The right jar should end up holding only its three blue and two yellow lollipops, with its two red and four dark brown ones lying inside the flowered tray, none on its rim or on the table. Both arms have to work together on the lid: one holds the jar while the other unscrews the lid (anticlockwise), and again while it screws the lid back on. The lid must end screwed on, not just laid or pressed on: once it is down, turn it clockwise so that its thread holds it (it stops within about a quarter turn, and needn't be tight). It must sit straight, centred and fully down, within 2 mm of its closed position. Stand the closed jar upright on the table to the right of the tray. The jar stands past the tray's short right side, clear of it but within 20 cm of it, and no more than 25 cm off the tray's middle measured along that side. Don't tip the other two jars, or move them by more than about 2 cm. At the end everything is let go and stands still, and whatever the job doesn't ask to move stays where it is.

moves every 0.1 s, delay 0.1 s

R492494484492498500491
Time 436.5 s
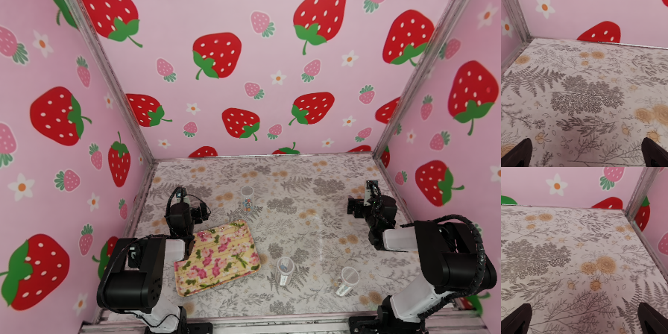C548 R609695379513538591599488491095 L438693373483541590598499519095

R484489468483495500491
R473479446472492500495
R466478431463490499500
R462486420454489499500
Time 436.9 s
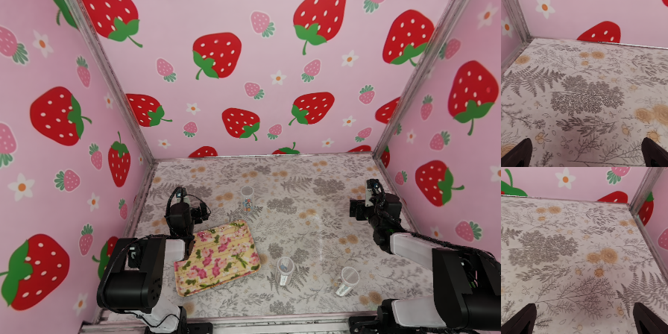C548 R601682367506553585599487501087 L438693373483541590598499519095

R462497409446489498500
R464503397441489497500
R465498389440489497500
R467490385441490496500
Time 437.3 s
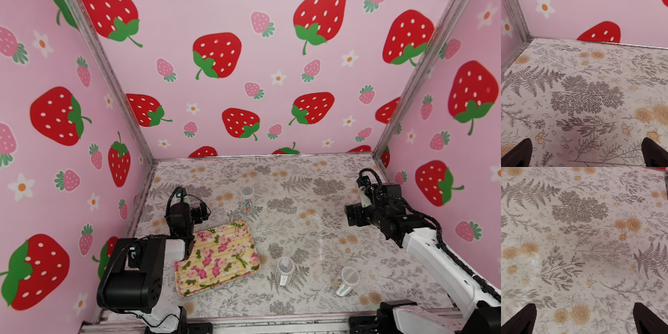C548 R589678349498581559598489519087 L438693373483541590598499519095

R471485384442491496500
R474494386448494495500
R476501387454496495500
R482508402467500496500
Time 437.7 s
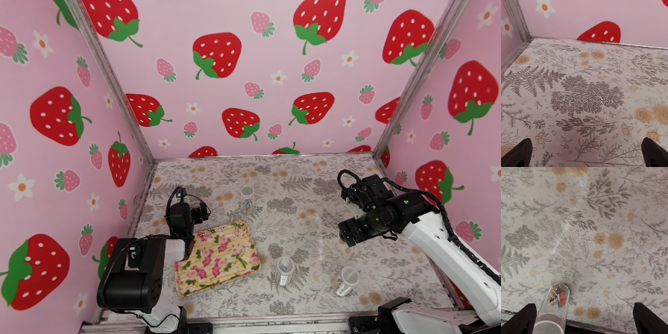C548 R575674317497599513592498538087 L438693373483541590598499519095

R488509423480504497500
R499506452489507497500
R505504471493507497500
R507501486495507497500
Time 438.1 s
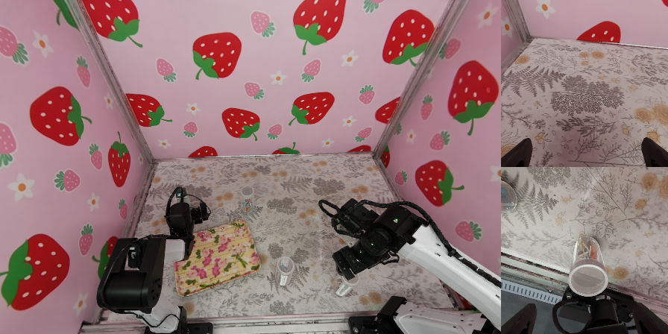C548 R571675304497600504592501538087 L438693373483541590598499519095

R507501490496505497500
R507501490496503497500
R507501490496502497500
R506501491497501498500
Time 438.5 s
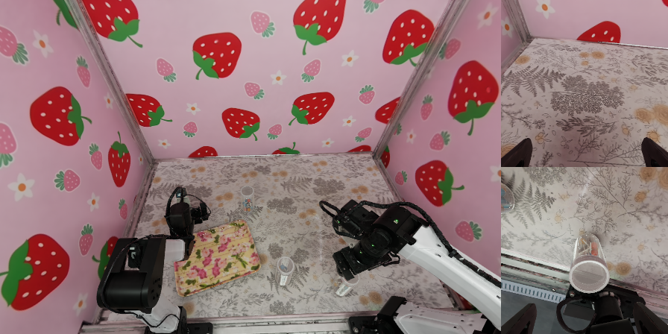C548 R572675303499600502594500534087 L438693373483541590598499519095

R505500494
R503499496
R501499499
hold
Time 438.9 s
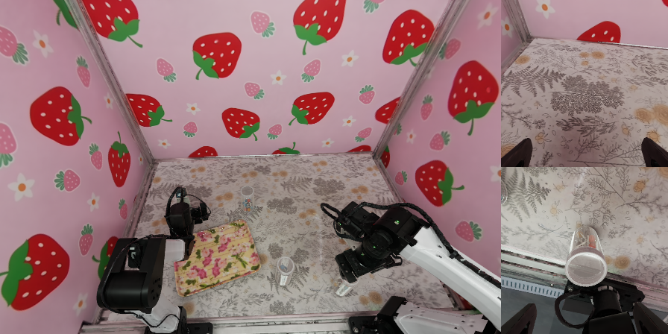C548 R574675301500600501594500534087 L438693373483541590598499519095

hold
hold
R497510506501499501500
R494521511503499503500
R495530510503499502500
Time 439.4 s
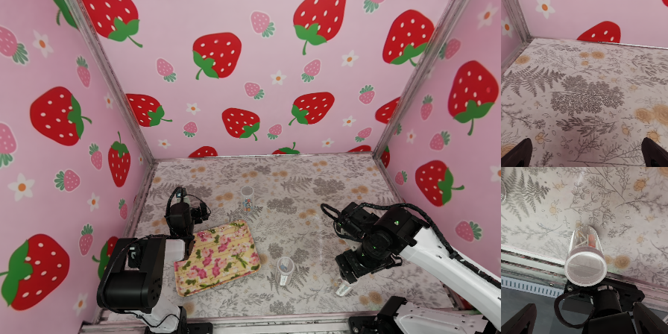C548 R574678301501600500594499534087 L438693373483541590598499519095

R495531510503499503500
R495525509504499503500
R495520509504499503500
R496515507503499502500
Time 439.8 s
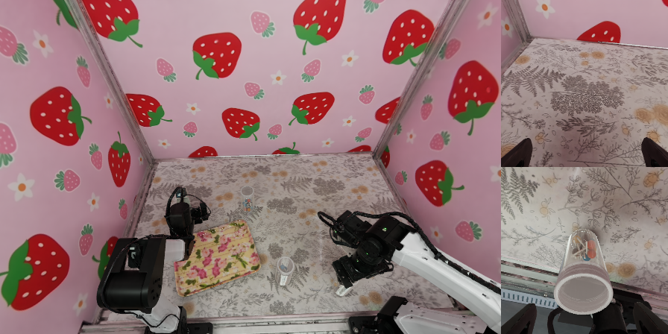C548 R574688301501600499594499534087 L438693373483541590598499519095

R497513505
R497508505
R497504505
R497500505502499502500
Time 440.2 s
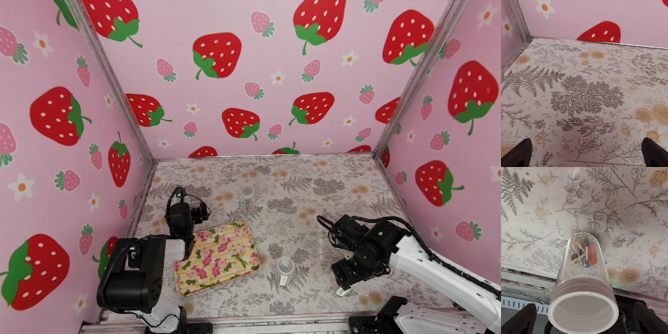C548 R574691301501600499594499534087 L438693373483541590598499519095

R497500505
R498500504
R498500504
R499500502
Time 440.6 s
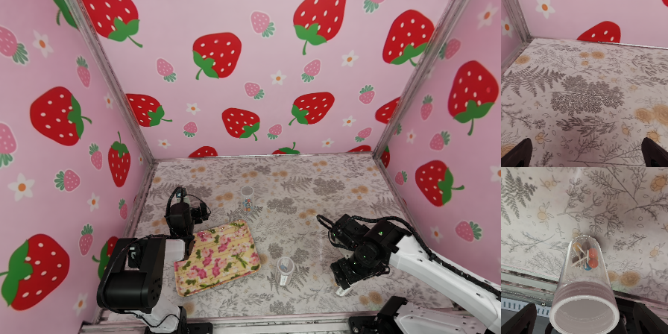C548 R574691302500600501594500535087 L438693373483541590598499519095

hold
hold
hold
hold
R500500500500500500460
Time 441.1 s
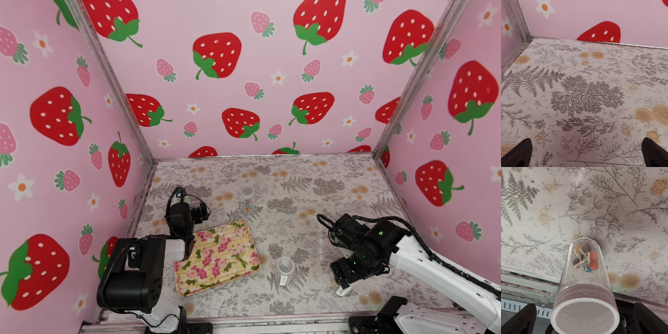C548 R574691303500600501594500535078 L438693373483541590598499519095

R500500500500500500460
R500500500500500500460
R500500500500500500460
R500500500500500500460
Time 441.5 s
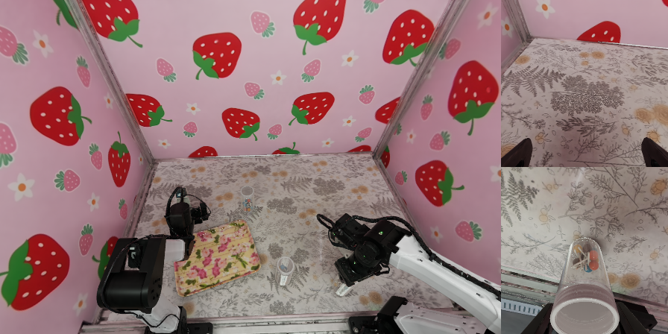C548 R574691303500600501594500535056 L438693373483541590598499519095

R500500500500500500460
R499483501
R499467502
R486456521498506502490 L509499492501508499500
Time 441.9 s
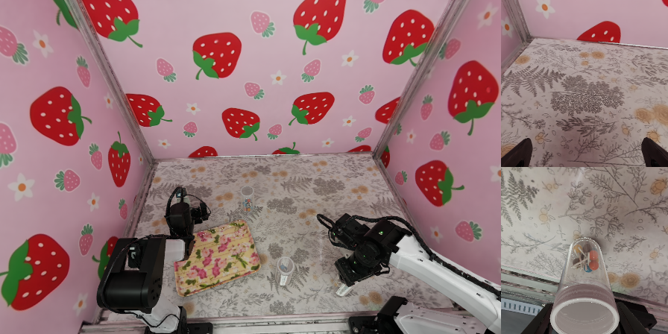C548 R573685304498600502594501534056 L438693373484541590598499518095

R474455539495511504490 L519499483502517499500
R464465551490517505490 L533497470504529498500
R458474554488519506490 L543490465508539498500
R451478549488523509490 L551485463511545497500
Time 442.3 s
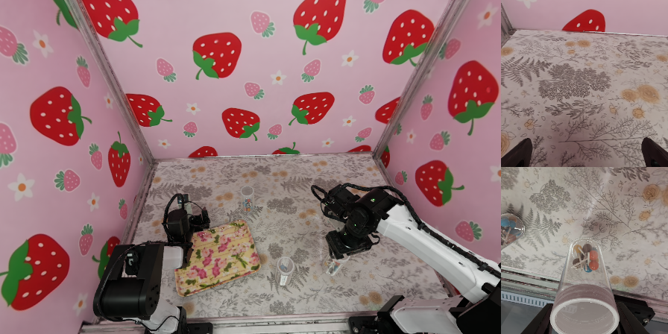C548 R560675322493600496598508520056 L445696363507542590600495495095

R445480546487526511490 L557484462512549497500
R438486540485530513490 L560484459512551497500
R433492536483533513490 L561484456512552497500
R429498530481535514490 L561485452512553497500
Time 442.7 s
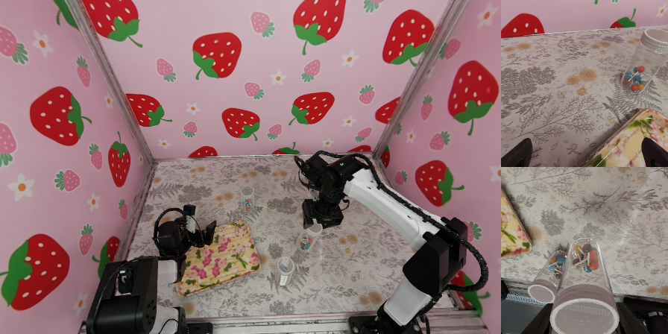C548 R541671338478597490597521491056 L460694353548534581587493452095

R425500527480537514490 L560488448511553497500
R422511510480537515490 L558492444509553496500
R420520498481537515490 L556493443508552496500
R432523488484532513490 L560496457507544496500
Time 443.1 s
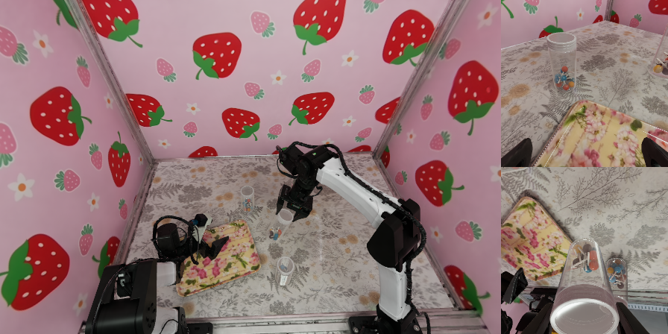C548 R519676340463591483586527456056 L477692340581527552555497417095

R442521490487527512490 L564499470506535496500
R461510499492519509490 L560506486503522496500
R475499505497513508490 L552503502504511497500
R485493506500507506490 L539497515506502497500
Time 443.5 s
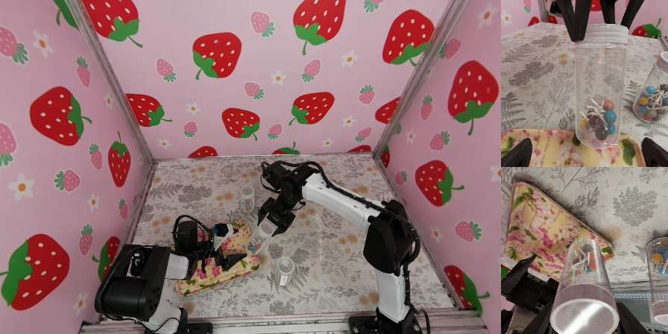C548 R510682337455588482576526440056 L495696332592526528531494405095

R490495503500504504490 L531492520507498498500
R493496500499502503490 L517491517506496498500
R494496499 L508492513504497498500
R496497499 L502494509502497498500
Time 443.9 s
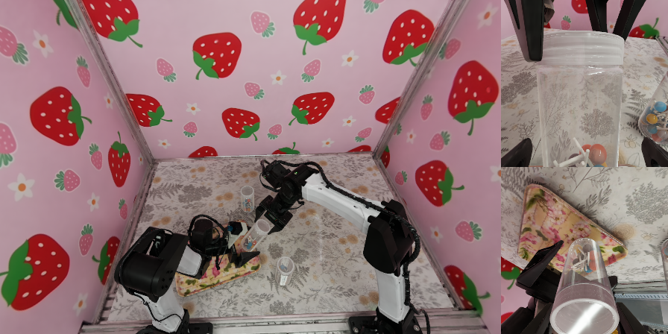C548 R508681338453587483573528438056 L502695336592524530531499405095

R497497499 L501497506
R499498500 L501497504
L501498503
L501498503
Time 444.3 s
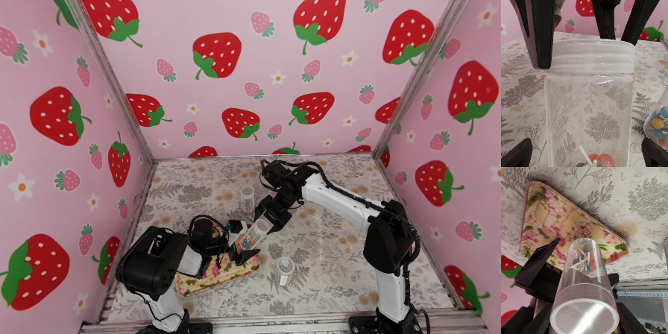C548 R507681338452586483573528437056 L502695337592523532533499405095

L501499502
hold
hold
hold
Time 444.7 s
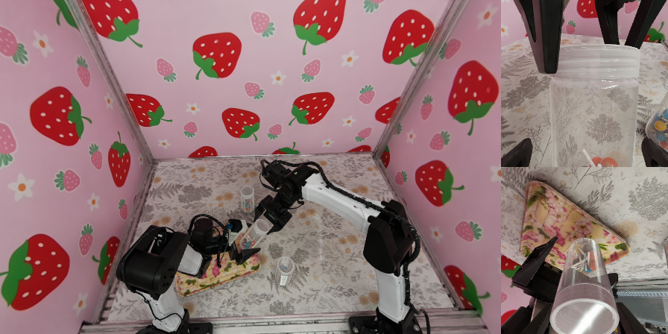C548 R507681338452586483573528437056 L502695338592522532533499406095

L500500499500501500460
L500500499500501500460
L500500499500501500460
L500501500500500501460
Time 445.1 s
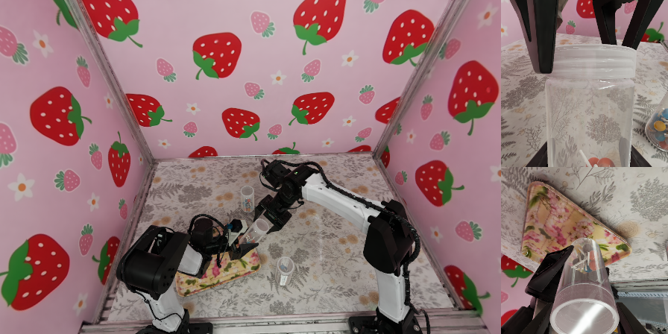C548 R507681339451586484572529437056 L502695337592522531532499405054

L500500500500500501460
L500500500500500501460
L500501500500500501460
R500499499506490501490
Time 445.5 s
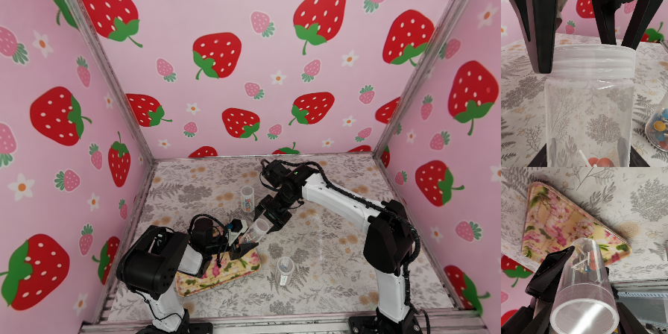C548 R507681339451586484573529438056 L502695338592522531532499405054

R500499499513480503490
R500499500522465506490
R500498500529453509490
R500498500534445510490
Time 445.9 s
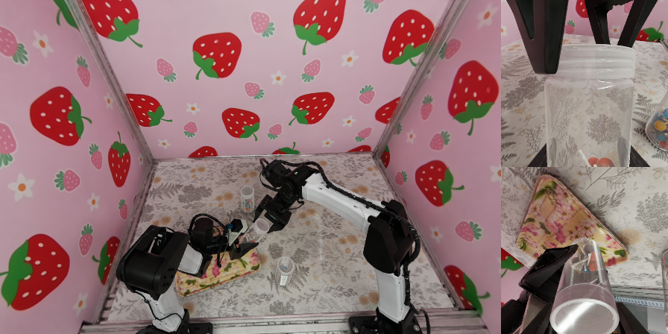C548 R507681339451586484585542468056 L502695338592523531532499405054

R500498499536441511490
R500498499537439511490
R501498499537438511490
R501498499533445510490
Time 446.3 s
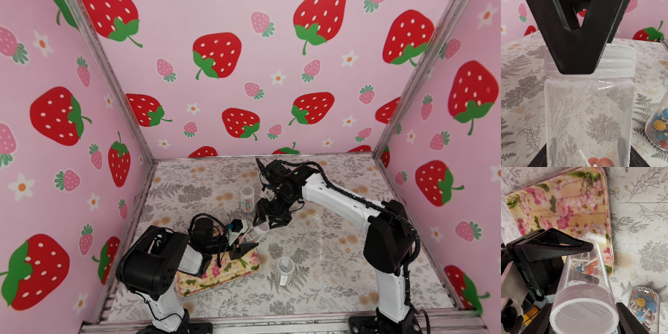C548 R507681339450585484579552532056 L502695338592523531532499405054

R500497499530451509490
R501497500520467506490
R501496499512479504490
R504492500507489502490
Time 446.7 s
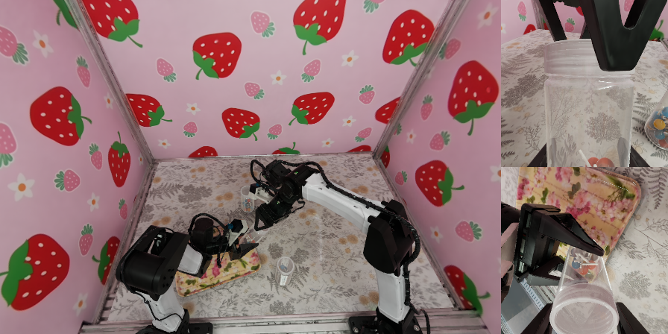C548 R507681339450585483561548563056 L502695337592523531532499405054

R505487501504494501490
R508481502502497501490
R511476502
R509481500
